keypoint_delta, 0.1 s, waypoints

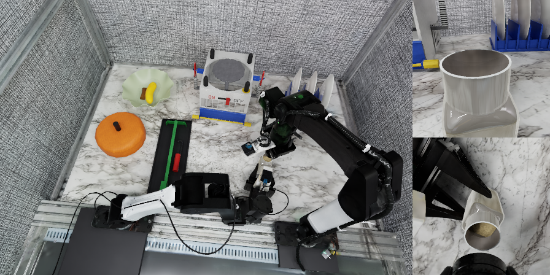R 228 713 376, 0 100 0, -33 0 94, 40. L 222 828 362, 31 3 95, 95 1 -31, 43. Camera 871, 1 86 51, 100 -1 0

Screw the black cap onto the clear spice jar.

R499526500488501544508499464 L498500500461500513544501486
